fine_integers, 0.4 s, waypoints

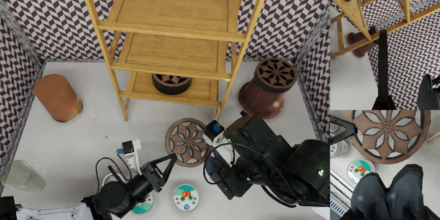R 173 -142 270, 30 26 -92, 67 -75 0, 73. L 218 -18 206, 67 -74 2, -32 -26 91, 9. Camera 2 -8 830, 51 1 -86, 1 -100 -1
17338,-14188,26961,-27560,-10513,-5655,7348,21846,-1760,20587,16009,2502,9045,919

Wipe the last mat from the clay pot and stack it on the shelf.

20180,-11594,21777,-27388,-10575,-5577,3214,21865,-1709,20690,15971,2544,9052,0
